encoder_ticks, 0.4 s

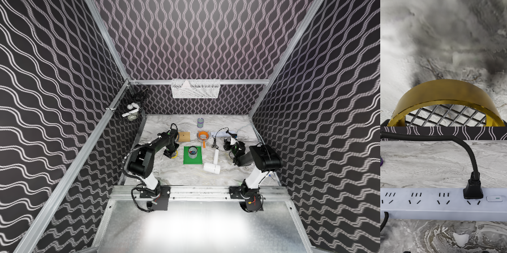R joints 5 101 19 62 -5 4, 387 -256 61, 93 16 -33, 14 -99 -8, 55. L joints -18 96 60 -52 0 -81, 273 209 45, 4 -1 -100, 88 -47 4, 79. Camera -126 58 887, 63 1 -78, 1 -100 -1
2106,3198,2264,2758,1995,2096,55,1840,3136,2729,1457,2054,1127,79

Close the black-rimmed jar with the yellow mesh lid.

2156,2983,2394,2252,1865,2197,66,1742,2971,2675,1546,1936,1151,69
